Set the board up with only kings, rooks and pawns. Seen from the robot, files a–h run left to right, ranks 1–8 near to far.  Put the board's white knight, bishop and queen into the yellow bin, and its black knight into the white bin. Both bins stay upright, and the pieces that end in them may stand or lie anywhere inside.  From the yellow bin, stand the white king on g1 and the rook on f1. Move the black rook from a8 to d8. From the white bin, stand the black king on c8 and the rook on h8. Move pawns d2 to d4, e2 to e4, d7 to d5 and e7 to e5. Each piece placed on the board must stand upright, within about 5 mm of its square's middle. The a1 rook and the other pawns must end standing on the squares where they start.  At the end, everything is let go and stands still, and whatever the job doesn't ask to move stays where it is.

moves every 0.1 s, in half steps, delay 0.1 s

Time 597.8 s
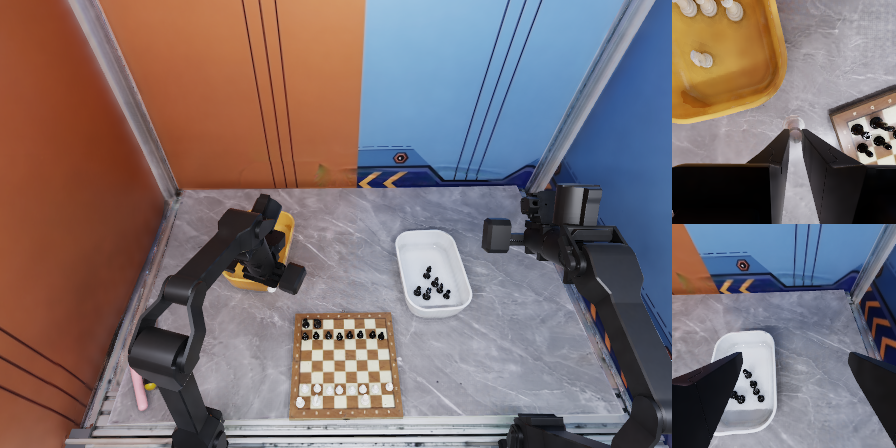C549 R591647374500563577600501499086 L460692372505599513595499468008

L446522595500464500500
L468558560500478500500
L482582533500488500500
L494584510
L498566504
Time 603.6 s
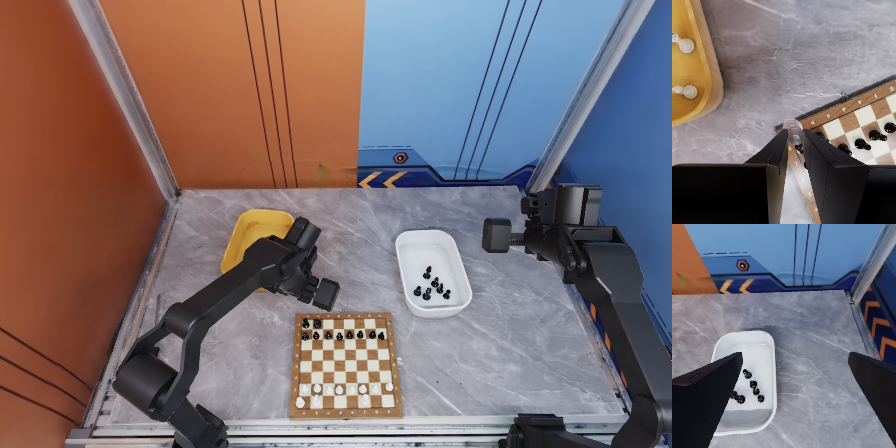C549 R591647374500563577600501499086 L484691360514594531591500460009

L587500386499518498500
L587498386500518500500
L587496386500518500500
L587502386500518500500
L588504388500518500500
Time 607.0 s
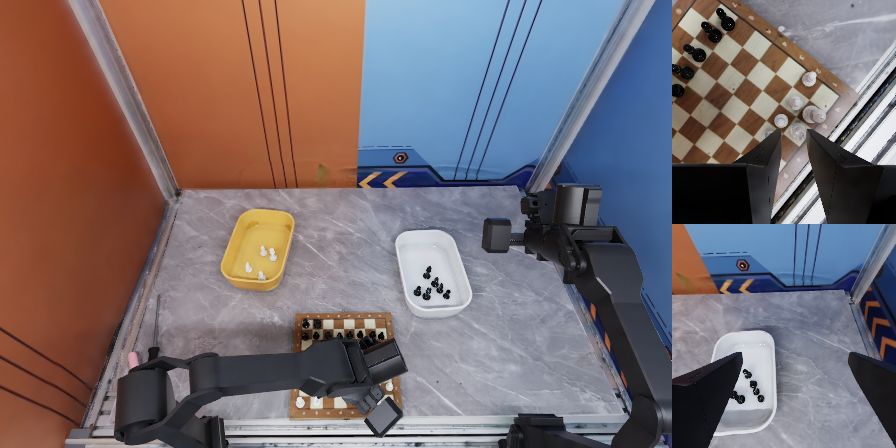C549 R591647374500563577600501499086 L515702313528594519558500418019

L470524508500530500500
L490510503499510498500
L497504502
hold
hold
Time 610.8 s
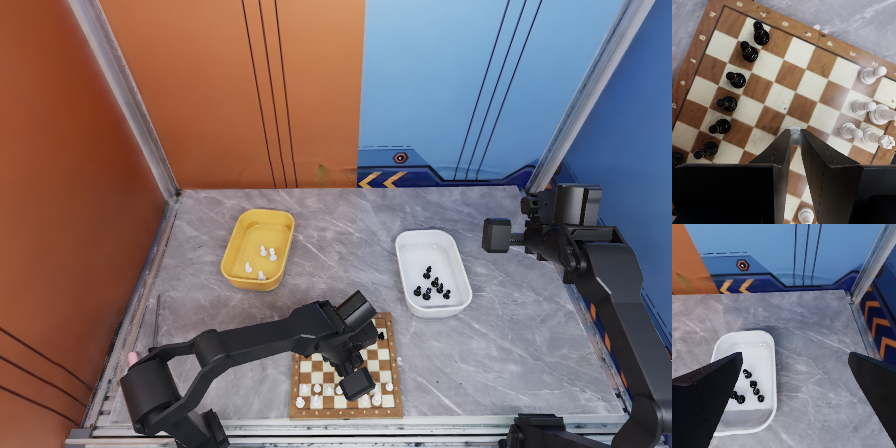C549 R591647374500563577600501499086 L510706329531594513541499409006

L498520501
L498528501
L497526499
L497520499
L500510500
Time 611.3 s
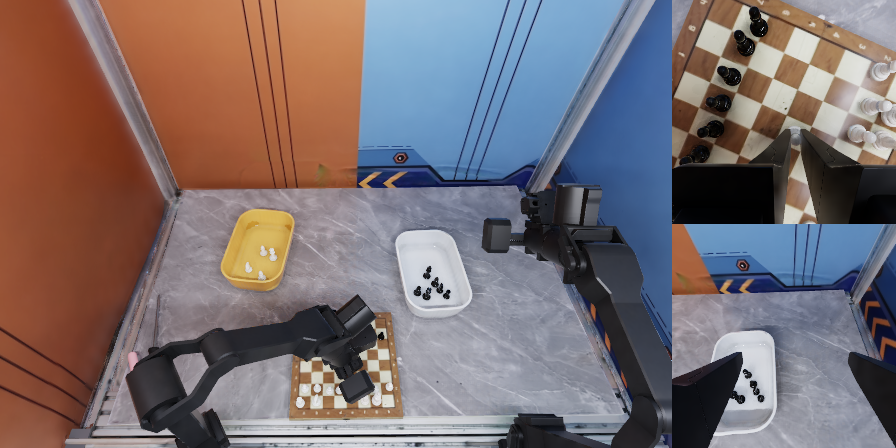C549 R591647374500563577600501499086 L510711329531594513541499409006

L500506500
L500504500501500502515
L498502501501500502515
L500486500500500500510
L499472498
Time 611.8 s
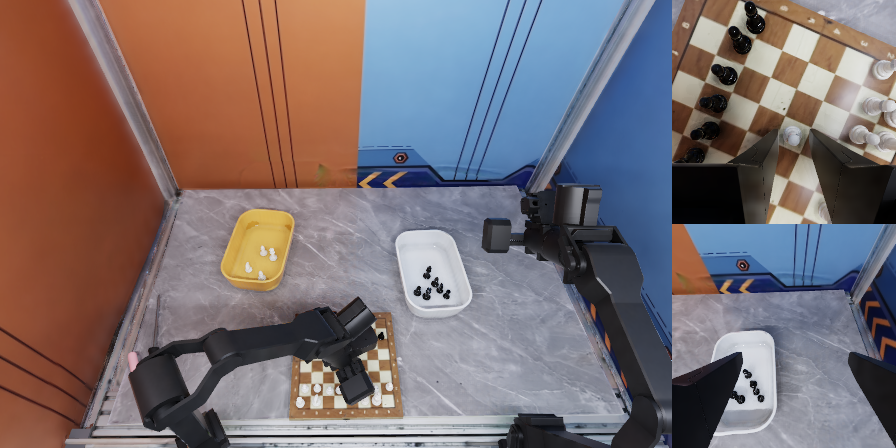C549 R591647374500563577600501499086 L510712329531594513541499409023

L489470481498500508500
L479474464495500515500
L469488442490500522500
L466496432487500526500
L471502450491500521500
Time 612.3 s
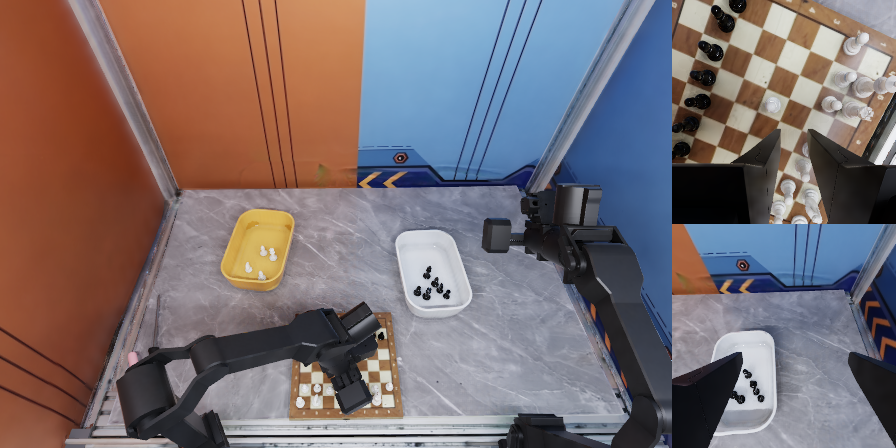C549 R591647374500563577600501499086 L506707320520598508541499409021

L484500472495498512500
L493500492
hold
hold
hold
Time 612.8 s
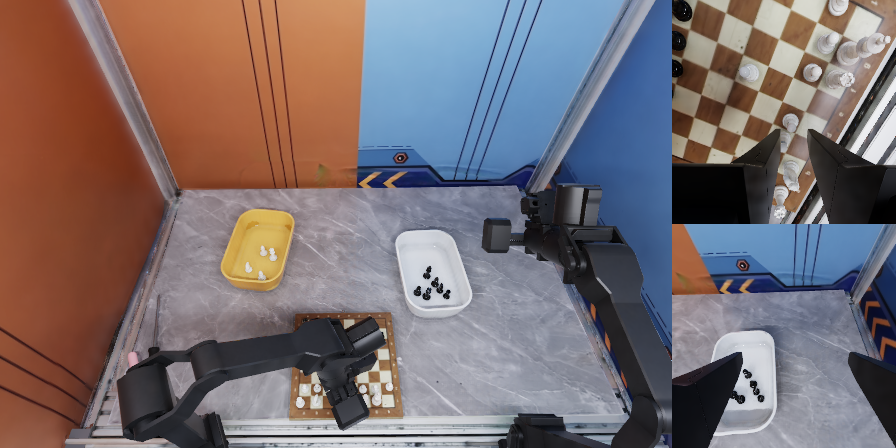C549 R591647374500563577600501499086 L503707315512599504542499409021

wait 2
L500504500
L502508499
L504516502
L502524503
L499524503
L500520500
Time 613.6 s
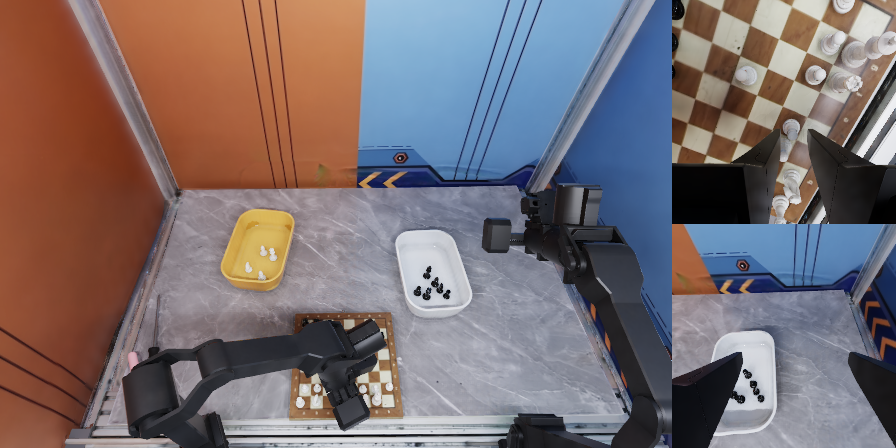C549 R591647374500563577600501499086 L504711315513599505542499409021

L499510498
L500504500
L498502501501500502485
L497502499501500502485
hold
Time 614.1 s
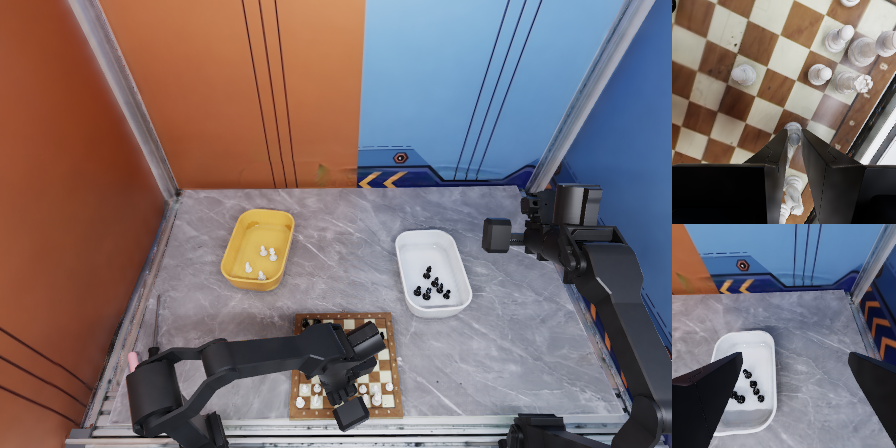C549 R591647374500563577600501499086 L503712315512599505541499409008

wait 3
L500500500500500500507
hold
L501498502
L498496501
L503484517
L504476535
L503474554
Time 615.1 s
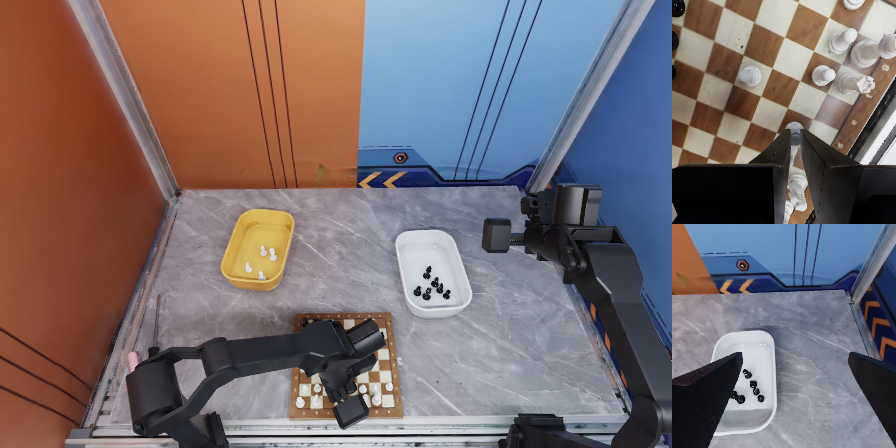C549 R591647374500563577600501499086 L503710317512599505542500409006

L501476566
L501484550
L503492530
L501500511
L500500504
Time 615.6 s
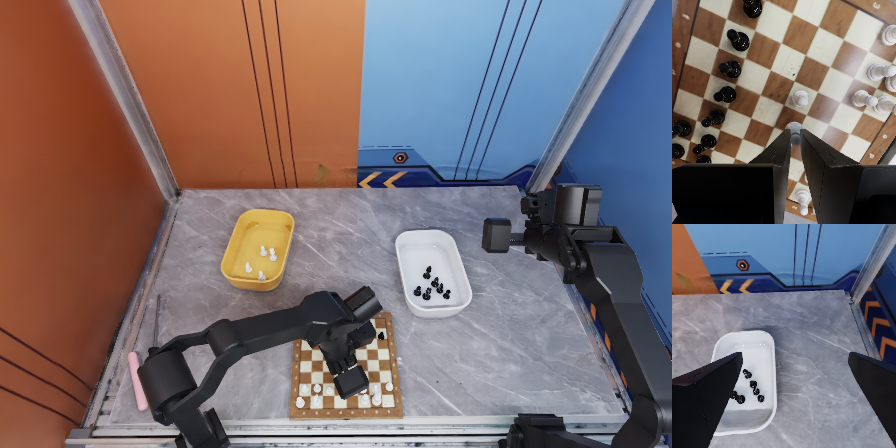C549 R591647374500563577600501499086 L504707328512599505542500409006

hold
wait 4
L501504502
L500508500
L497518499
L497524499
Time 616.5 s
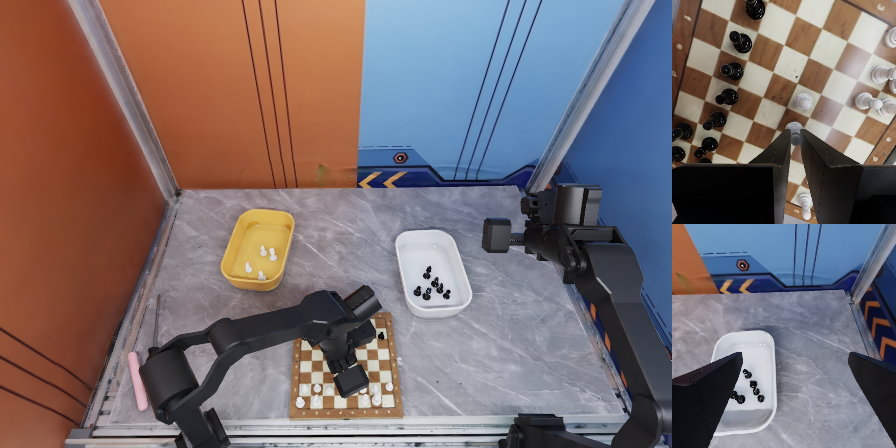C549 R591647374500563577600501499086 L504708329512599506542500409006

L497524499
L500518500
L500512500
L500506500
L499504498498500501515
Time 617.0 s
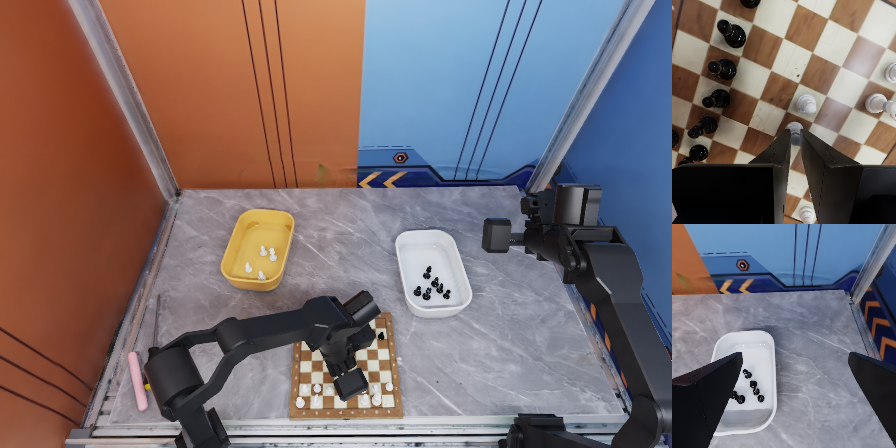C549 R591647374500563577600501499086 L504712329512599506541500409006

L497504499498500501515
L498502501500500500510
hold
hold
hold
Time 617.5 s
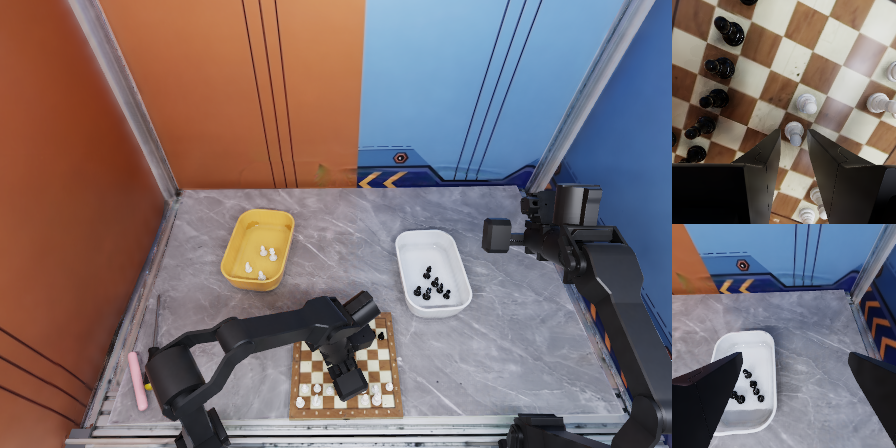C549 R591647374500563577600501499086 L503712328512599505541499409021

hold
L500486500
L499474498
L491462484502492496500
L481460471503486494500
L462478446507474484500
L448494426511466480500
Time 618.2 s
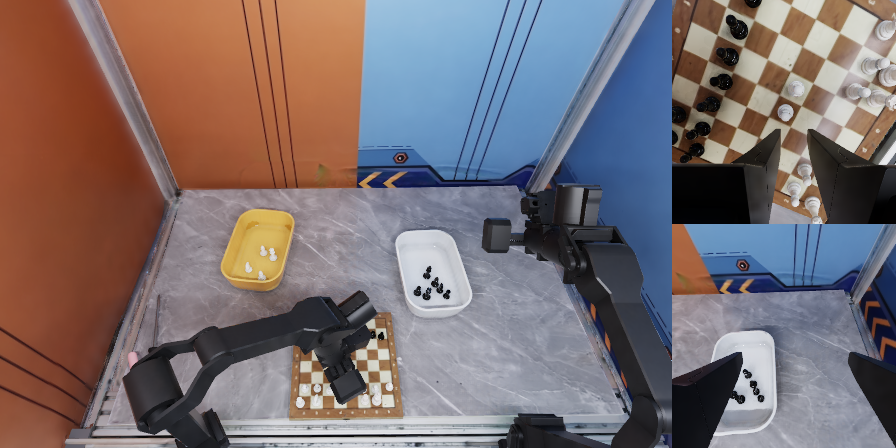C549 R591647374500563577600501499086 L501705324516598508547500412021

L449502423513464479500
L453500430511466482500
L470500455507478489500
L483502478504488495500
L494498494
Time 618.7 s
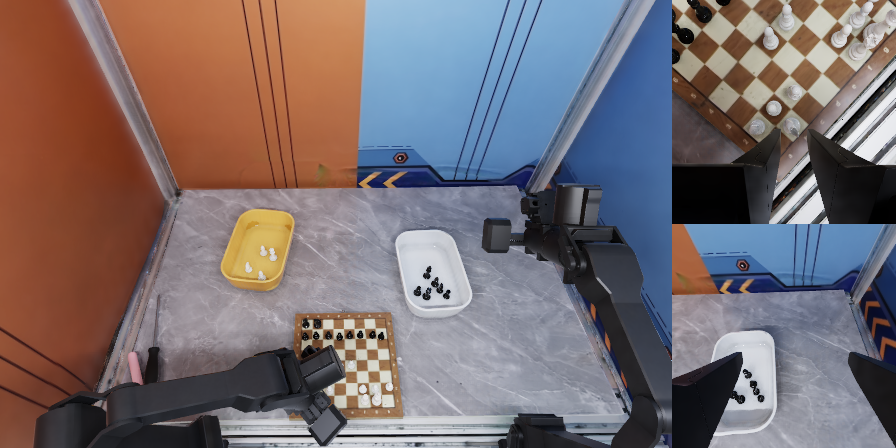C549 R591647374500563577600501499086 L490705309524595521567499426021

hold
hold
hold
hold
L501500502500492500500
L503500501500486500500
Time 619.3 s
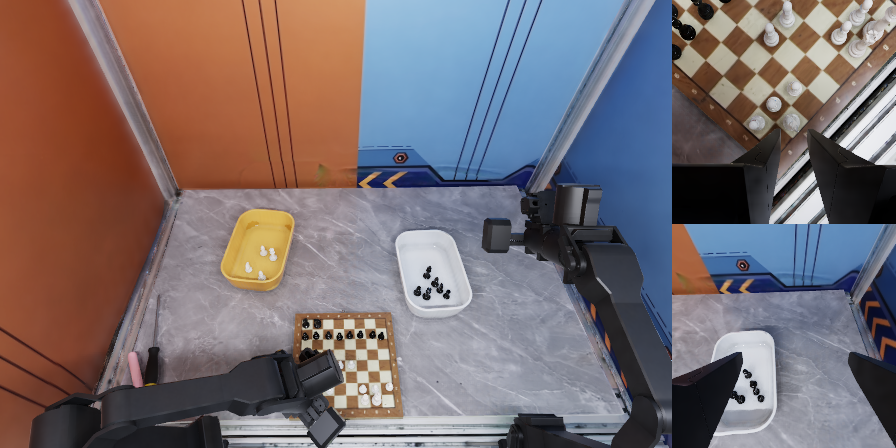C549 R591647374500563577600501499086 L490704308524594522568500427021

L502500503500458500500
L500500504500432500500
L503504505499414498500
L504508507501408497500
L503520505500426500500
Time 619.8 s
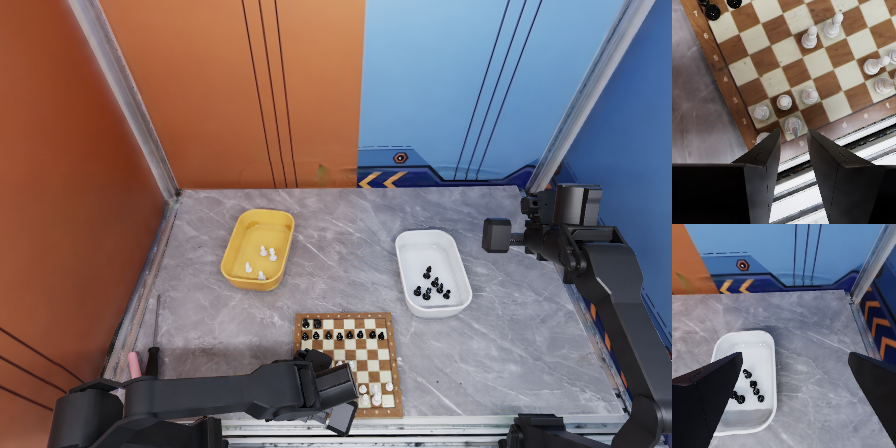C549 R591647374500563577600501499086 L490705309511594531595500468021

L503526505500442500500
L498526501498472501500
L500520500500488500500
L500512500
L500506500
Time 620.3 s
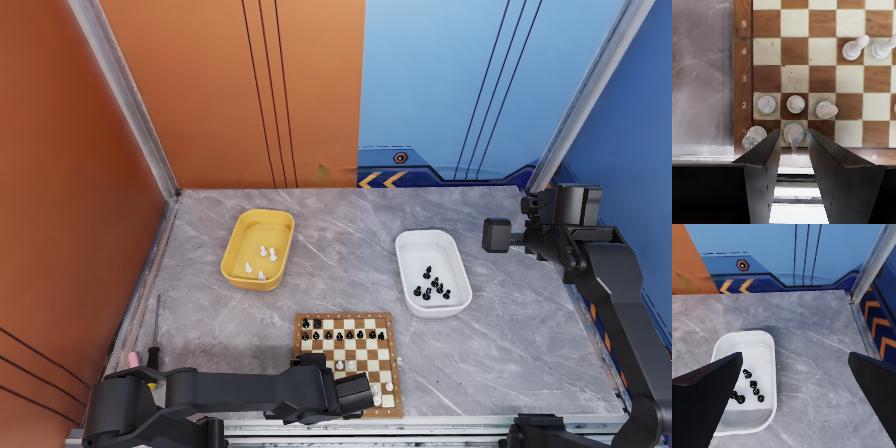C549 R591647374500563577600501499086 L490710310499594533600500502021

L500502500500500500484
L500502500500500500484
L500502500500502500495
hold
L500486500
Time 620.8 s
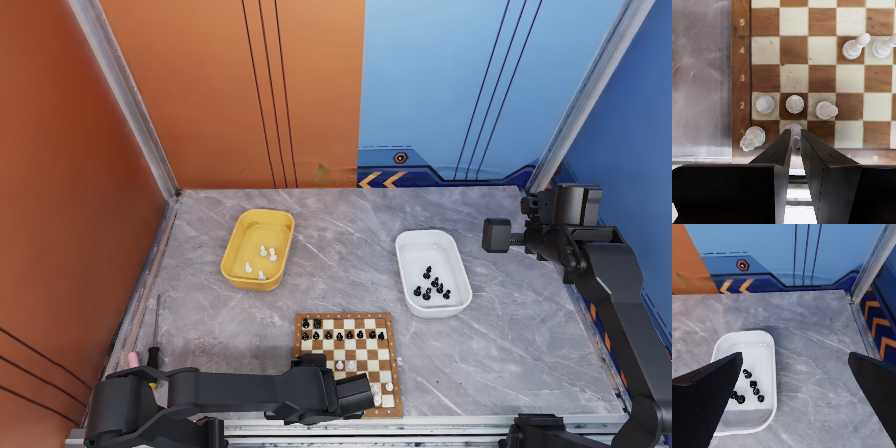C549 R591647374500563577600501499086 L490710310499594533600500502005

L497472499
L502460499500500500506
L500460500
L503476501
L503492501
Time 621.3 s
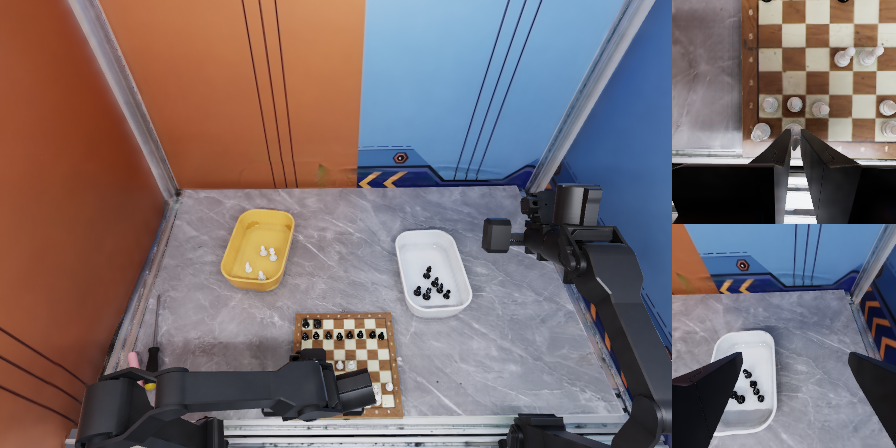C549 R591647374500563577600501499086 L489704310499594533600501502005

hold
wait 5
L498482501
L499462503
L489454525502504499500
L478458547500508500500
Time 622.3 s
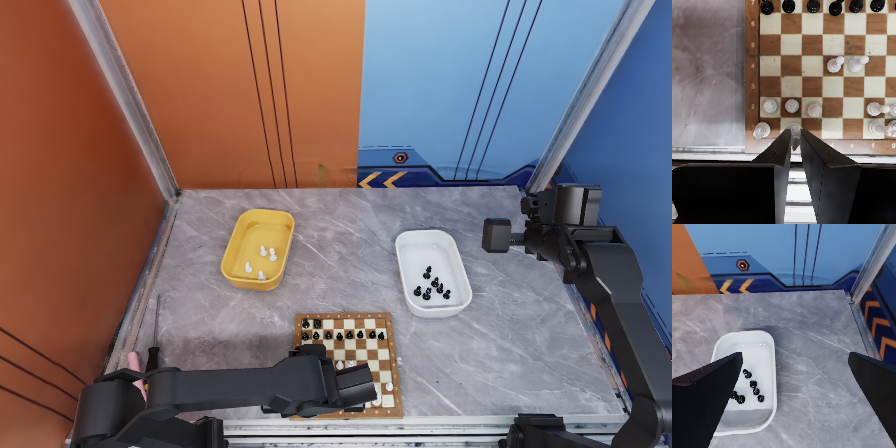C549 R591647374500563577600501499086 L489699311499594533600500502005

L464476585500514500500
L453492612500516500500
L445502629501520502500
L446500630501522502500
L444500631501520502500
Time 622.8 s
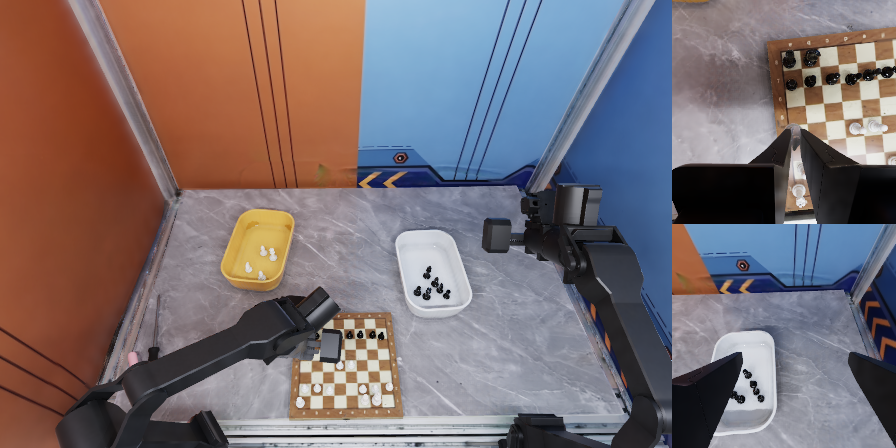C549 R591647374500563577600501499086 L478694339505594533599500487005

L444500631500520500500
L445500633500522500500
L445498633500522500500
L447498632501522502500
L444498631500520500500
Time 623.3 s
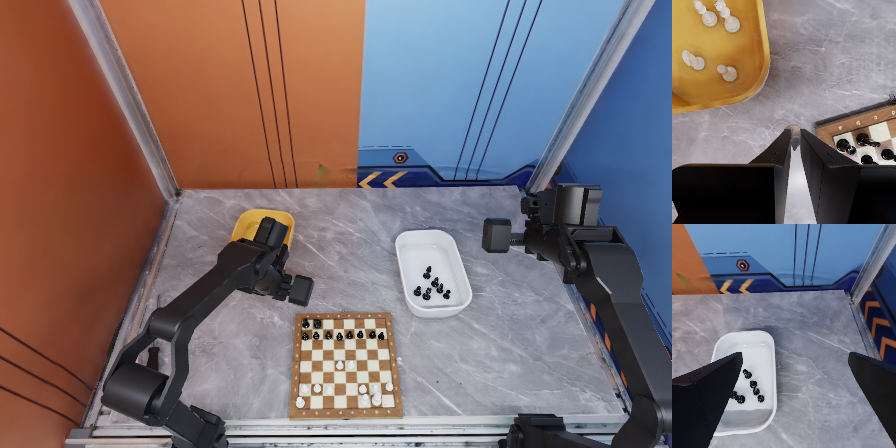C549 R591647374500563577600501499086 L465694369510594533596500471005

L449508624500520500500
L451520616498518501500
L468554581498512501500
L480578550500508500500
L493582520
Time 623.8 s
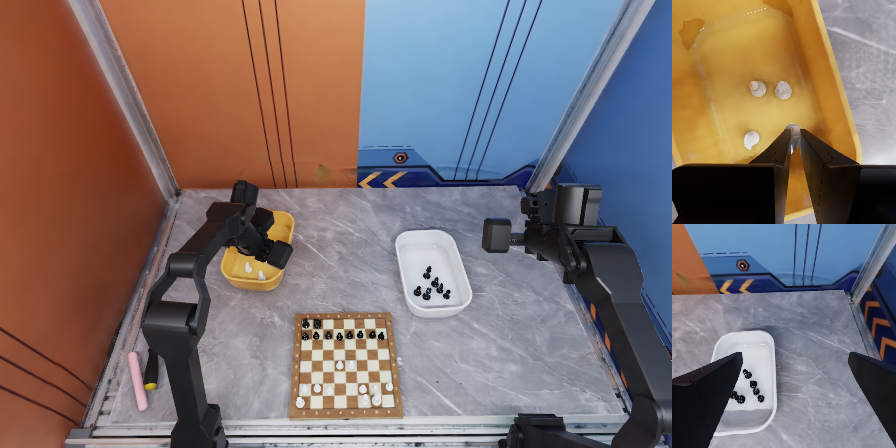C549 R591647374500563577600501499086 L454701395514594531591500458005

L497568506
L500540500
L502522499
L500506500500500500516
L499504498500500500516
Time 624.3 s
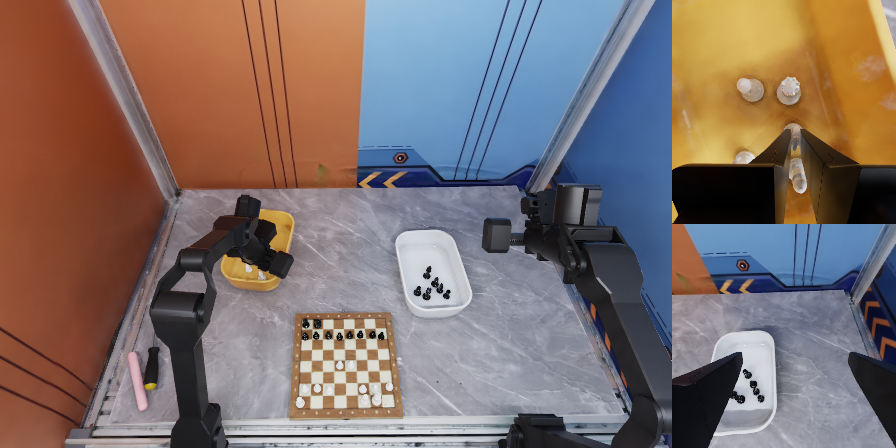C549 R591647374500563577600501499086 L454713397515594530590500457008

L501502497500500500511
hold
hold
hold
hold
R498510501498496501460 L499492498
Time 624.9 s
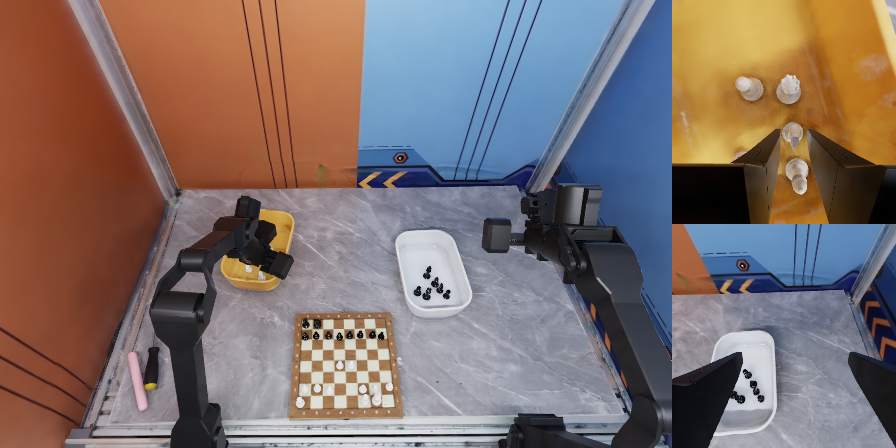C549 R591647374500563577600501499086 L454713397515594530590500457021

R496518500496492500460 L500482500
R487548501487476498460 L498448497502498499500
R480578502479460496470 L495422491503496498500
R471600503469440490492 L488404479509488495540
R467600503465430488500 L483400470513482495540
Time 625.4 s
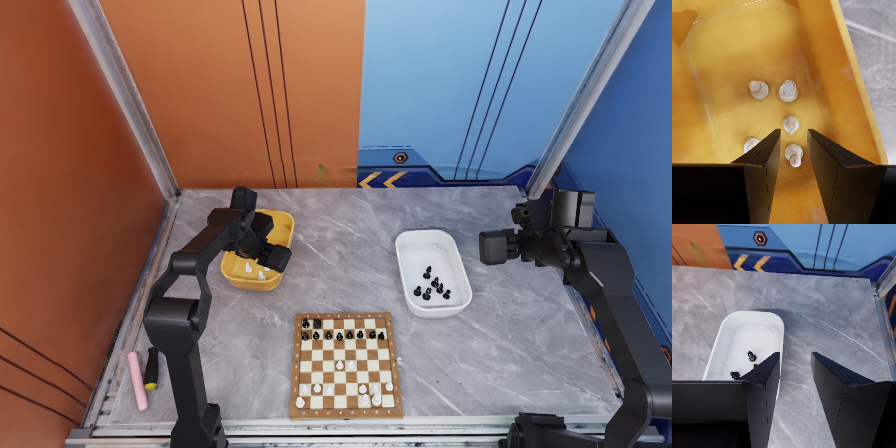C549 R588658374487571569598500519020 L453702395515593532591500459027

R466602501464424481500 L476400458518476492540
R466602501466424478500 L471402450523472492530
R466604501470422471500 L466400441526468492517
R466602501475424468500 L465400439527466494505
R467598503480424465500 L468400444526470497500
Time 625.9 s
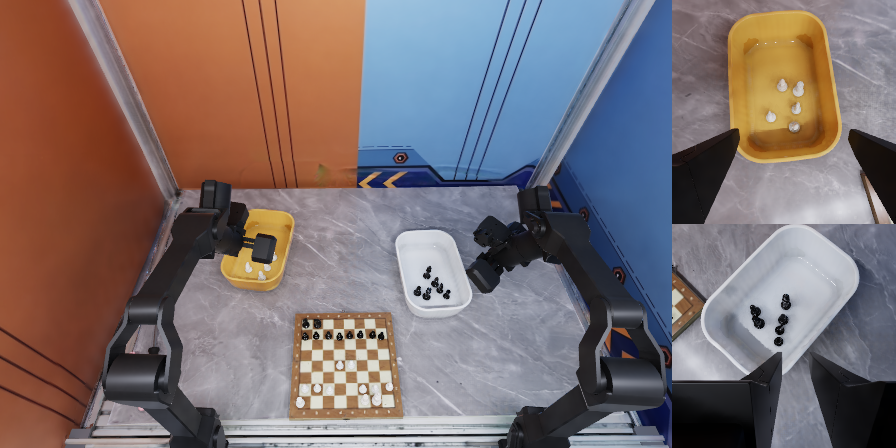C549 R580684373469591528566500575021 L446676384511585552598499481087

R470600503484426463500 L471400450524472498500
R476592502488436468500 L478404462517480497500
R479584503493446472500 L484406472512484500500
R488556502496468481500 L493438483506492499500
R493532500499484489500 L495464491
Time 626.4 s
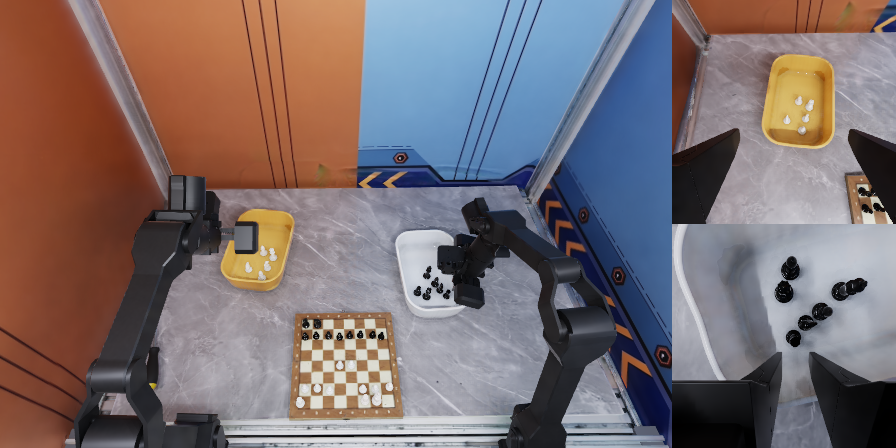C549 R574707373486599503516499599021 L440652374500575566600500500086

R498510501 L497490499
R502504499 L500496500
hold
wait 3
R498506501
R497510502
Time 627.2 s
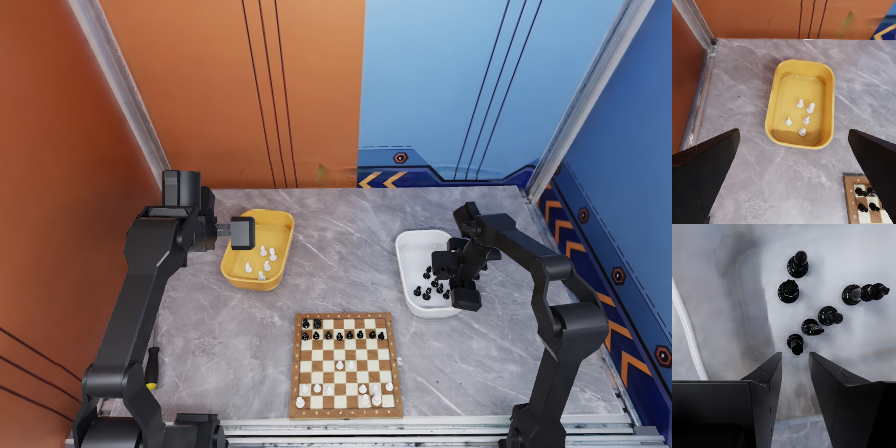C549 R573709373489599502512499599021 L439650373500575566600499501086

R498518504
R496524505
R499526503
R498520501
R498512501
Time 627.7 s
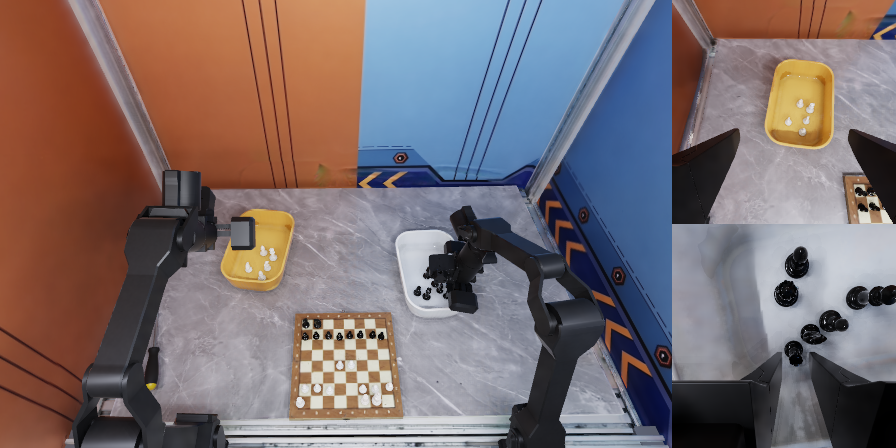C549 R573714374489599502511499599021 L439650373500575566600499501086

R500506500
R502502499500500500486
R500500500500500500486
hold
hold
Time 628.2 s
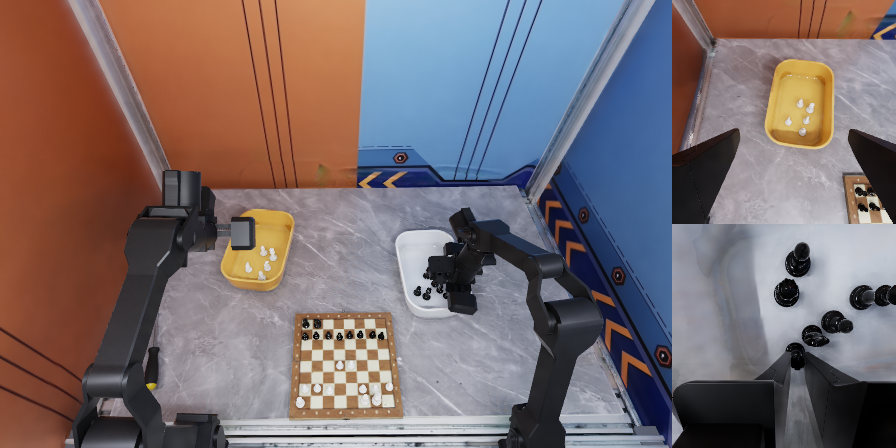C549 R573715374489599503511499599008 L439650373500575566600499501086

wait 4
R502490499
R499480498
R482444492
R465418483
R429410469
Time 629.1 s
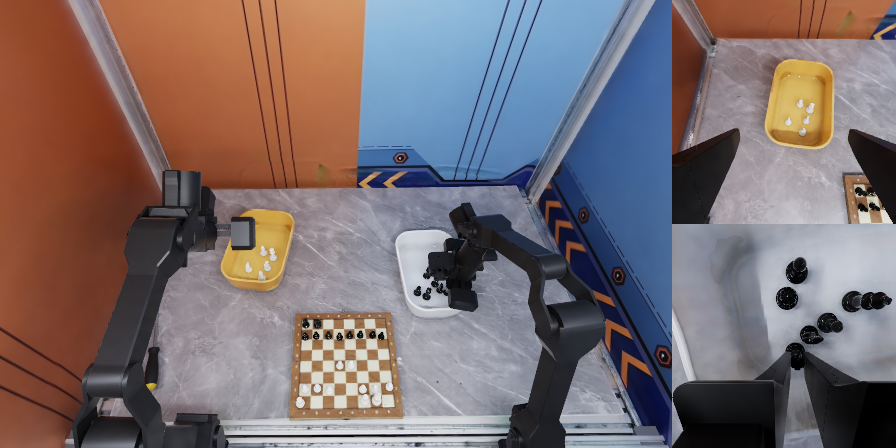C549 R571708373489599503511498599008 L439650373500575566600499501086

R405422455
R384454447
R380480444499500503500
R383504445
R385514448
